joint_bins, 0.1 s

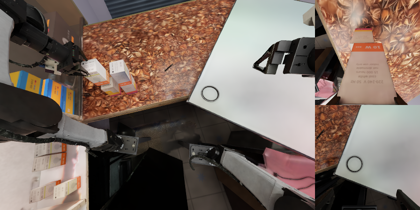R joints -13 78 99 -84 -6 -11, 276 -285 315, 46 -1 -89, -2 -100 0, 93. L joints 28 102 104 -93 14 -81, 298 346 219, 11 -22 -97, 95 32 3, 55. Camera 65 -6 567, 28 10 -95, 12 -99 -7

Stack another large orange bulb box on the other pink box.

128 128 128 128 128 128 255 128 129 129 128 128 128 145
